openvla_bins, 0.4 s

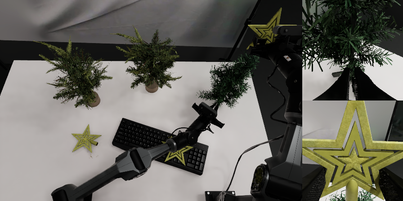R 377 -201 659, -1 -68 73, 100 -1 1, 68. L 307 27 968, 65 -59 48, 75 59 -29, 6. Camera 978, 1 -45 -89

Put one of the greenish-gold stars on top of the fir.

127 129 130 128 128 128 70 128 128 128 128 128 128 0
